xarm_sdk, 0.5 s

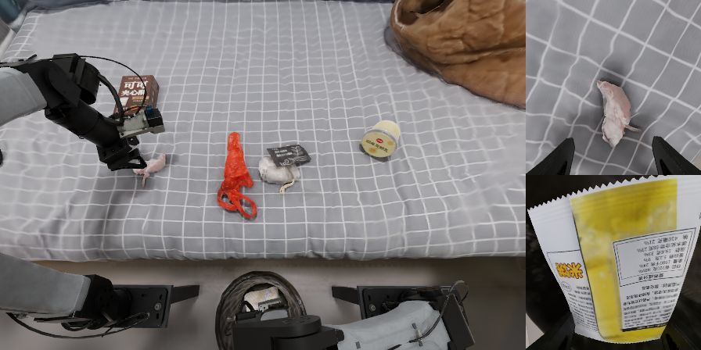R -80 -23 285, -24 3 -97, 95 21 -22, 76. L 333 311 632, 8 -16 -98, -89 -46 1, 72. Camera 57 -3 1113, 41 1 -91, 0 -100 -1
right.set_servo_cartesian([-80.4, -22.6, 284.9, -167.1, -4.7, 101.5])
right.set_gripper_position(705)
left.set_servo_cartesian([332.9, 311.2, 631.6, 179.6, -10.5, -62.6])
left.set_gripper_position(663)

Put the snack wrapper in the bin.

right.set_servo_cartesian([-83.1, -23.9, 195.8, -166.2, -4.5, 101.2])
right.set_gripper_position(648)
left.set_servo_cartesian([332.8, 311.2, 631.6, 179.6, -10.5, -62.6])
left.set_gripper_position(662)
